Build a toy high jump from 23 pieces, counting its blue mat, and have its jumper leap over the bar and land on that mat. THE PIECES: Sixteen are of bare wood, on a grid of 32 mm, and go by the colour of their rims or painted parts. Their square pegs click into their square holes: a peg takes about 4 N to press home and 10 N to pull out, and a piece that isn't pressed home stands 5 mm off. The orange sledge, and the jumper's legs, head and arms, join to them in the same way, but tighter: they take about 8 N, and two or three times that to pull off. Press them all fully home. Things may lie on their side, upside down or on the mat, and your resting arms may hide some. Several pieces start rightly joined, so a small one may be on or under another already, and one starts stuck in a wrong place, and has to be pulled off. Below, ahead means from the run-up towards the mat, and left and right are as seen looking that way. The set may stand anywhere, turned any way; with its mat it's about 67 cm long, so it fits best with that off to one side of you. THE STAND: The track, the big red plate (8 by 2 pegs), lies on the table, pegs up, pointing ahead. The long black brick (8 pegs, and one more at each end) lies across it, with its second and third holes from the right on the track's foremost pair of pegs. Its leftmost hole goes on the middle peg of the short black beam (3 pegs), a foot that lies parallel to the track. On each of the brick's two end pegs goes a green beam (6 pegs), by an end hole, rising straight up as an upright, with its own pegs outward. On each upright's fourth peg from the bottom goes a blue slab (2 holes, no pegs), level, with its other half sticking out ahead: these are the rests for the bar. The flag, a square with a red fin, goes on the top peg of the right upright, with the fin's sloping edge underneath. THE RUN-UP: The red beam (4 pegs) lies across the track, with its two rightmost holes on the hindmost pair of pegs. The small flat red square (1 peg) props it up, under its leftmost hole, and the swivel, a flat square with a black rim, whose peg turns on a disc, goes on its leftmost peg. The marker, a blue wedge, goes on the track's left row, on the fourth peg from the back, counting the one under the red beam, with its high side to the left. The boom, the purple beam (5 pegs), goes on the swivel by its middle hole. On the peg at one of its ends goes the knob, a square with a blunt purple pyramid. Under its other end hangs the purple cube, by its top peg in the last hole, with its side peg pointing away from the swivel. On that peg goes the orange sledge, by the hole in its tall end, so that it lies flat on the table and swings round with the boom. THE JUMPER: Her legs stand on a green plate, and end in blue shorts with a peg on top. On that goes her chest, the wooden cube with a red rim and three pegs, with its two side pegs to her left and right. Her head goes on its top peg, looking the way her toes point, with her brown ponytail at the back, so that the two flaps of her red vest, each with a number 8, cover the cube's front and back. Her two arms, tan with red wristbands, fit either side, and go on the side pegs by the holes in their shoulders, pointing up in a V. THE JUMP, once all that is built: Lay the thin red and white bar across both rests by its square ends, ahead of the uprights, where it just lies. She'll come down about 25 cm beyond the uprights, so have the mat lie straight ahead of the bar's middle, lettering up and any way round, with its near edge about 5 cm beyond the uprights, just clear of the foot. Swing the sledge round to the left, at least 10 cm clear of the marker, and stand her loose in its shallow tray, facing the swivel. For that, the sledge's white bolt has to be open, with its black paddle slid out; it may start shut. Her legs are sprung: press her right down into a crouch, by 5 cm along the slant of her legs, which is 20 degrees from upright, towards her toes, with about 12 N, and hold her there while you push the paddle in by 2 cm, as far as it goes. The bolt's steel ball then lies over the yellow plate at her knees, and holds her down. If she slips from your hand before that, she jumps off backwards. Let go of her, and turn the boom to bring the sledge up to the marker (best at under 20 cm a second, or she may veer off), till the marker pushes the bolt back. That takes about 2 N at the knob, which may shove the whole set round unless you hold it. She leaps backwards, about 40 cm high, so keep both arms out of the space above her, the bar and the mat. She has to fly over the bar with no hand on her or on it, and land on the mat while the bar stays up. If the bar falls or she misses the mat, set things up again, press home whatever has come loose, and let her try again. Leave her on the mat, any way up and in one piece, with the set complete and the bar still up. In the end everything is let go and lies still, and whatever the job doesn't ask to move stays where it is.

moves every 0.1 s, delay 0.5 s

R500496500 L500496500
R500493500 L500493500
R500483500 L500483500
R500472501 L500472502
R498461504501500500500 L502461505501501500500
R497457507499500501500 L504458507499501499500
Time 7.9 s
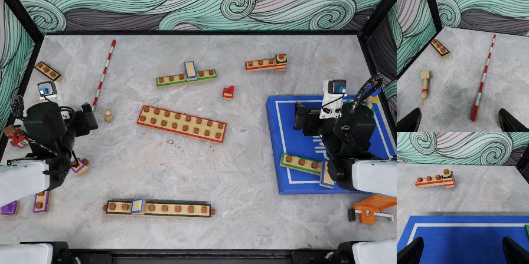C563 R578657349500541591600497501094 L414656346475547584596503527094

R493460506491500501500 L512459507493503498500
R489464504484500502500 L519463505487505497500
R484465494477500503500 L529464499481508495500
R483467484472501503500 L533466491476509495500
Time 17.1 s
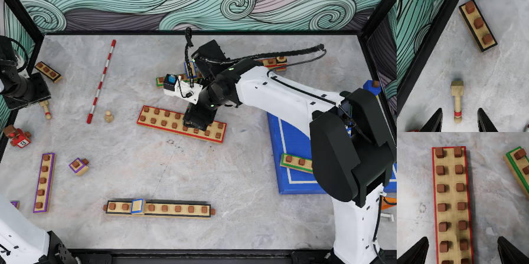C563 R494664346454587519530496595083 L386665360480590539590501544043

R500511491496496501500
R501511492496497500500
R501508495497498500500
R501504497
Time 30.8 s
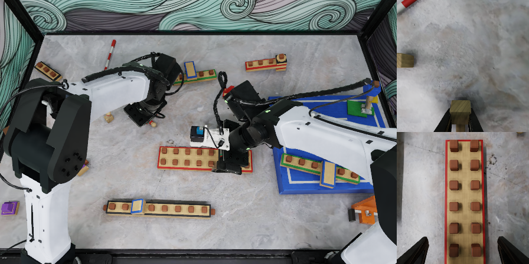C563 R511668316451587502505500600083 L457677353467591526566503575021

R490514498
R493513498
R494512498
R494512498
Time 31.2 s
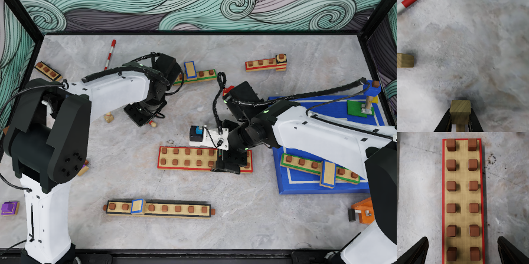C563 R510669316450587503506500600083 L457677353467591526566503575021

R495511497
R496510497
R496510498
R497510498
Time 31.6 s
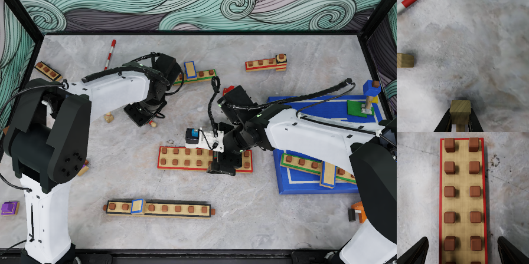C563 R507672316450586503505500600083 L457677353467591526566503575021

R498509497
R499506497
R499504498
R499504498
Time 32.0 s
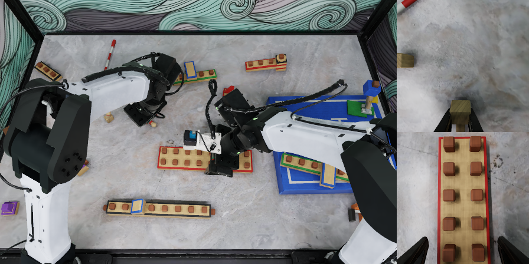C563 R506675316449586503506500600083 L457677353467591526566503575021

R499504497
R500504498
R500503498
R501502500
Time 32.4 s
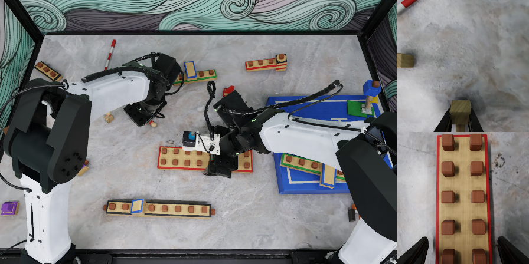C563 R505676316449586503506500600083 L457677353467591526566503575021

hold
hold
hold
hold
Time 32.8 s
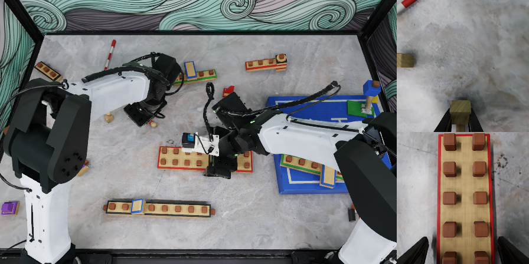C563 R505676316450586503505500600083 L457677353467591526566503575021

R500500499
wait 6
R500499500500499500467
R500499500500499500467
R500499500500499500480
R500500500500500500487
R500499500500500500487
R500499500500500500487
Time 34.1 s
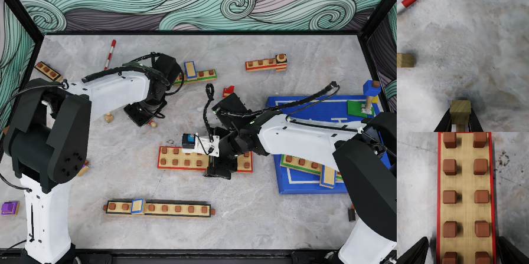C563 R505677316450587503505500600076 L457677353467591526566503575021

hold
hold
hold
hold
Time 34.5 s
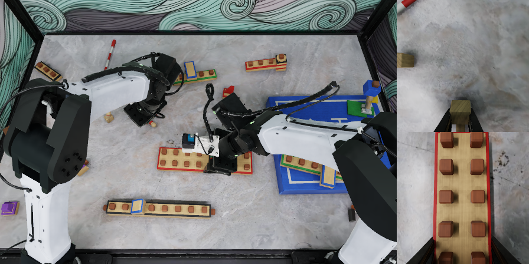C563 R505677316450587503505500600063 L457677353467591525566503575021

R500496500
R500493499
R501485499
R501476499
R504470491500497500490
R506465485501494501490
R509470476503490502490
R509477471504488503490
R508487472502489503490
R507498476501490503490
R503502483501492504490
R501502487502493505490
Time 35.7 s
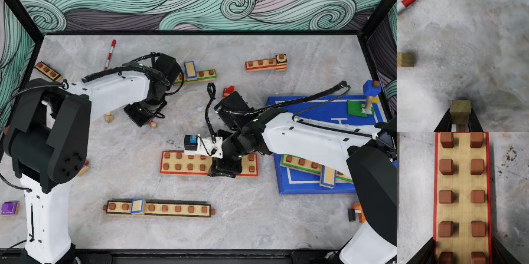C563 R508673312453588499504503600063 L457677353467591525566503575021

R496499494503495506490
R491497500505496507490
R491498501504497506490
R492499501503497506490
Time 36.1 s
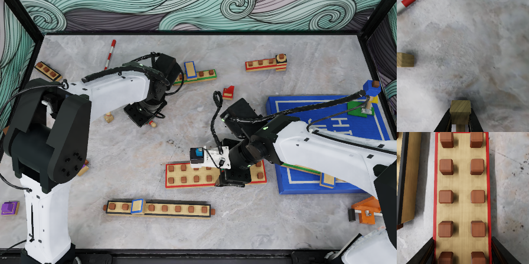C563 R512672304455589495495503600063 L457677353467591525566503575021

R494500501503498505490
R494503500502498504490
R495503500502498504490
R496503499501498503490
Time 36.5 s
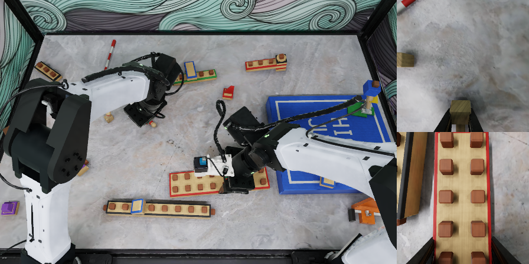C563 R514675301455589494492503600063 L457677353467591525566503575021

R497504499500498503490
R497503498
R498503498
R499502498
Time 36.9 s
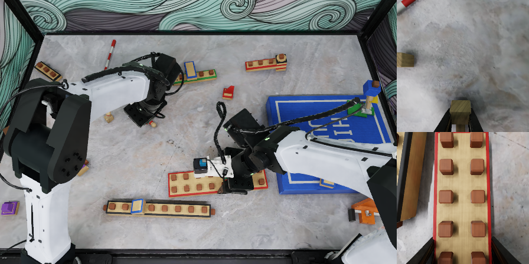C563 R513676301453588495492501600063 L457677353467591525566503575021

R499502497
R499502497
R499502497
R499502498
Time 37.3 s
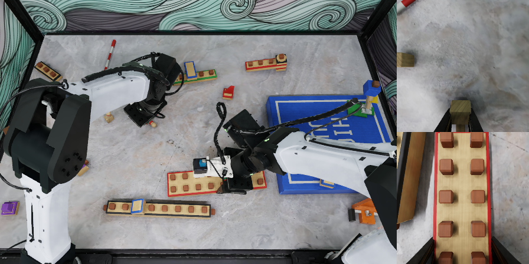C563 R512676302452587496491500600063 L457677353467591525566503575021

R500501498
hold
hold
hold
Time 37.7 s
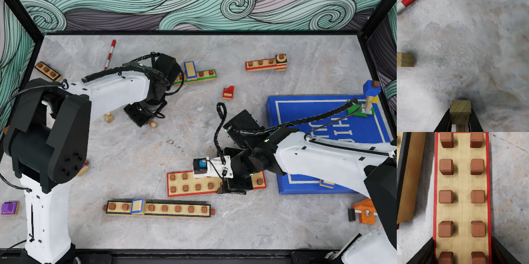C563 R512676302451587496491500600063 L457677353467591525566503575021

hold
hold
R501500500500501500521 L501500500500500500522
R500500500500501500521 L501500500500500500522
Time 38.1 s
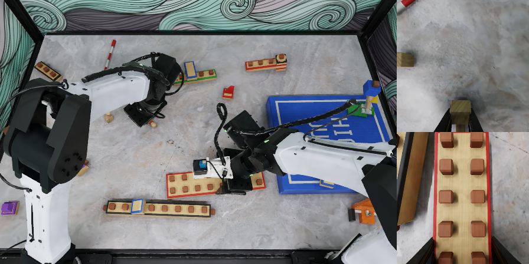C563 R512677301450587495490500599063 L457677353467591525566503575021

R500500500500500500517 L499500500500499500516
R499499502 L497499501
R499499502 L497499501
R499498502 L497499501
R501495502 L498495500
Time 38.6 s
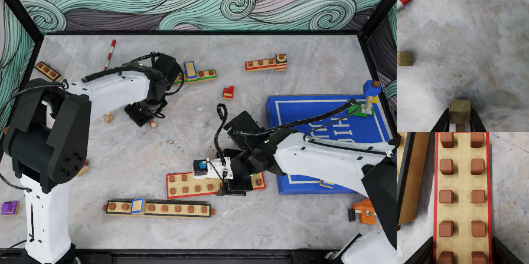C563 R512677301450587494490500599074 L458678353468592525566502575033

R503492503 L500492499
R507483503 L503483496
R510474505 L505474495
R508462509503501501500 L508461494
R505454512504502502500 L508448494
R495459518504505501500 L503439496503499501500
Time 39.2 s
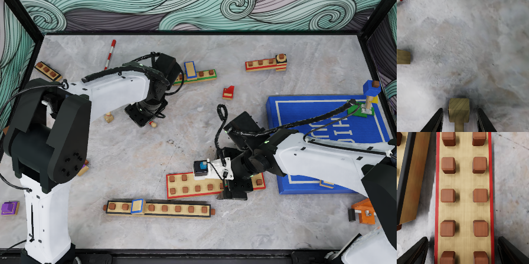C563 R512677300451587494489501599083 L458678353469592525566502575041

R489468522503507499500 L497435496503499501500
R486477524502509498500 L493441495
R482486529501513497500 L484453496502499501500
R477495531501515496500 L475462497502500501500
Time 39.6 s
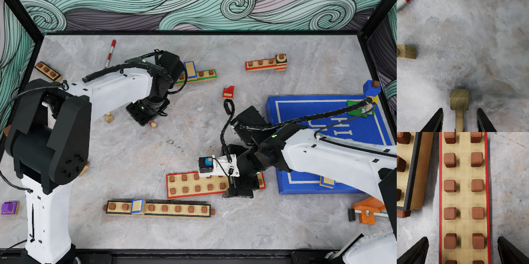C563 R515672301451587494491502600083 L460674352468592523567504574041

R473498534501517496500 L470466498503501501500
R479498528502514497500 L473472500503501500500
R477495532504515499460 L467480500504502500505
R473494534505517501460 L462488501505503500505
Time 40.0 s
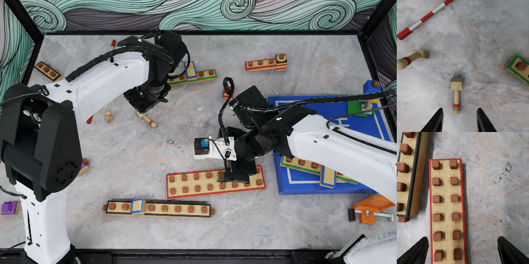C563 R512661309449586500496497600083 L462658353470592525567501574041

R466493540505518502476 L455491503507504499500
R472494533505515502500 L466488507508503498500
R472493533505516502500 L469486509510505498500
R470493533505517503500 L470487508511506499500
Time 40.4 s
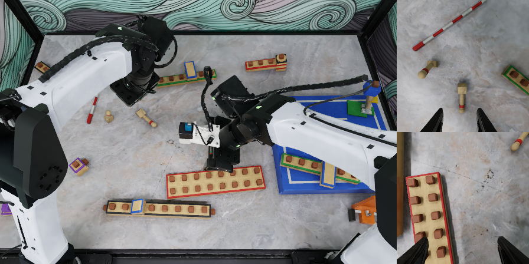C563 R505662316452588504507499600075 L455650353470591528566499575042

R463493537506519504500 L463489504511507499500
R470494531506516504500 L469488506510505499500
R470494530505516504500 L469486506512505500500
R469493531505518505500 L469487504513506501500
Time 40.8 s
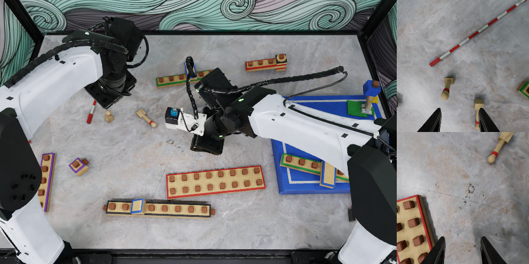C563 R497662324453587511520498598043 L441650352469591529566498575046

R462492536506519507500 L462489499513506502500
R470493528506516506500 L469486502512505502500
R470493527505516506500 L470484503513505504500
R469493527505517507500 L470485501514506505500
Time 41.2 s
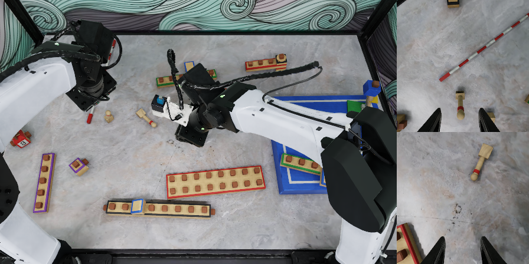C563 R488662331453586519532497595043 L430650352470589535568494573046

R462492531506519509500 L464488494514506506500
R470493524506516508500 L469486498513504505500
R475497521505514507500 L471483498514505507500
R477498521505514507500 L472484496514506508500
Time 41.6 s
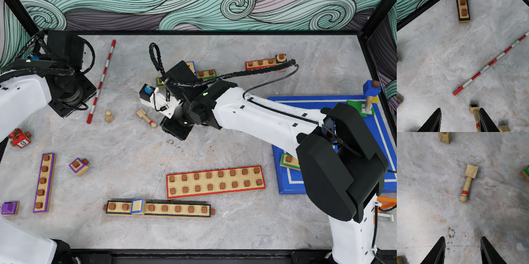C563 R480663337453584526544497590043 L419650349469586541570491571046

R474499524506514508500 L466486488514505510500
R478498520506512507500 L471484493513504508500
R483498515506509506500 L473482494513504510500
R487497514506508505500 L474483491513505512500
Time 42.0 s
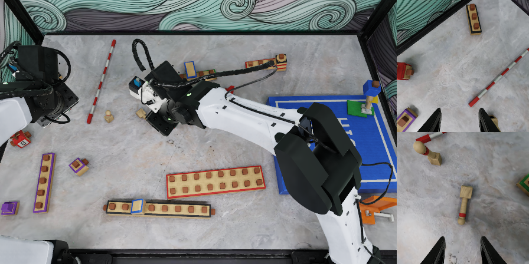C563 R471664342453582533555498584043 L408650345466581548572489569046

R488497515506507505500 L468486482513504514500
R490497513505506504500 L475484488512504512500
R490495512505505504500 L476485490513504513500
R491491511506504504500 L477487490513504515500
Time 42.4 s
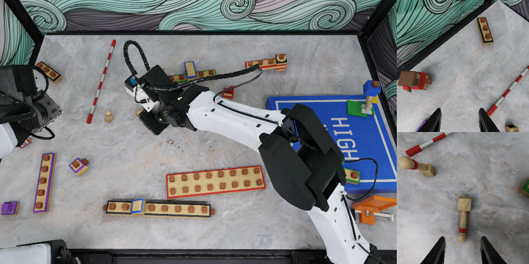C563 R466667345453580537562500578043 L398650339461575553573490567046

R490489511506504504500 L475491484512503515500
R491490510506503504500 L480495490511503514500
R492490510506503503500 L487495499511504512500
R492491508505503503500 L492496504510504510500
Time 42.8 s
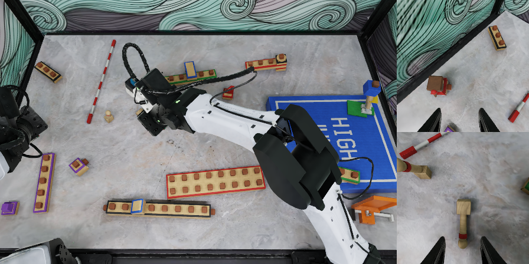C563 R465669346454580538565501576043 L390651332455568558575494566046

R495494506503502502500 L493497504509503508500
R498498504 L493495505509502507500
R500501502 L495495505508502505500
R501502500 L496495506508502504500
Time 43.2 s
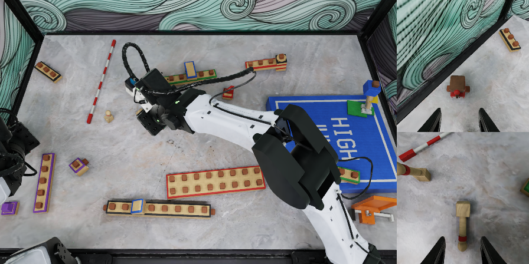C563 R465669347453578540565500576043 L383654324448561560575499566046

L497496506507502504500
L498498505506502503500
L498498504506502503500
L498495505506502503500
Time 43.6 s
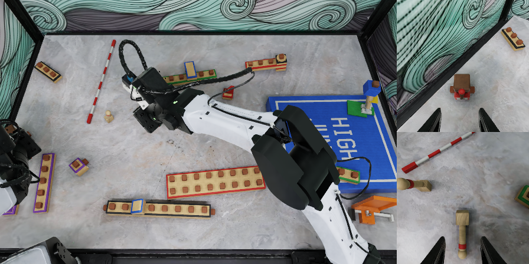C563 R463667348452576544567499574043 L382658323446557562576501565046

L498493505506501503500
L499491505506501503500
L499490504506501503500
L499491503505501502500
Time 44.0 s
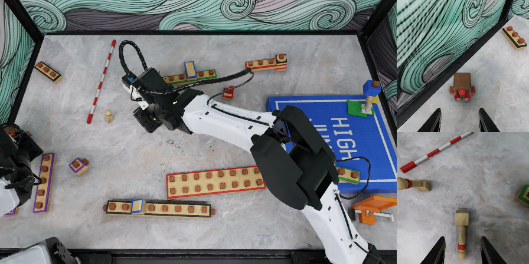C563 R463667348452576544567499574043 L381660324446556563576501565046

L499492503505501502500
L499492503504501502500
L499493502503501502500
L499494502
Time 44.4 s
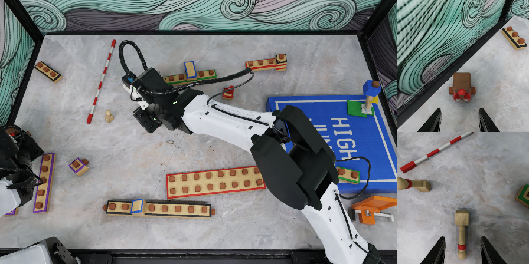C563 R463667348452576544567499574043 L381661324446555564576501564046

L500496501
L500498500
hold
hold
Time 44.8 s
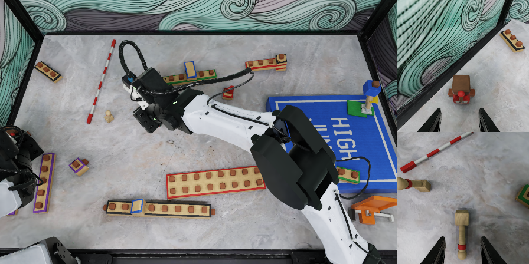C563 R463667348452576544567499574043 L381660324445553565577500564046

hold
hold
R496505503500501498500 L496504503
R492510506500501496500 L492508507
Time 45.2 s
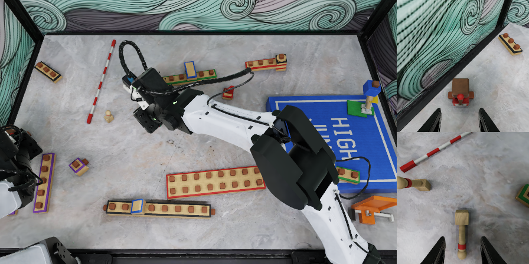C563 R463667348452576544567499574043 L381659325445551566577500564046

R489515509500501496500 L490511511
R492522507500501496500 L489511514
R497524502499500495500 L490502516
R497521501499500496500 L490495518503500501500
R495514502 L491494517503500501500
R494511503 L492497515
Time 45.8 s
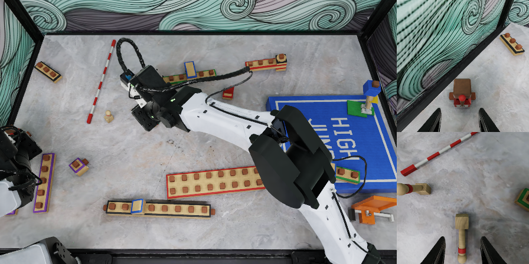C563 R461666350452576545567499574043 L380661325445552565577500564046

R495511502 L493500512
R495513501 L493502511
R496514501 L492501512
R496513501 L493500512
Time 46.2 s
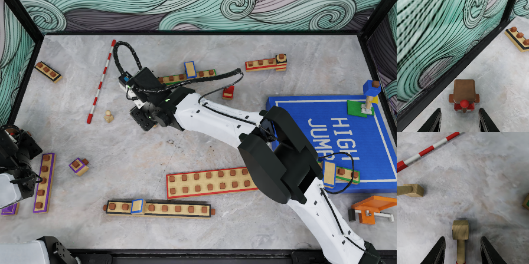C563 R459672352454578544568498574043 L377664327445553565576501564046

R497511500 L495498510
R498509499 L496497508
R499507499 L497497507
R499507499 L497498507
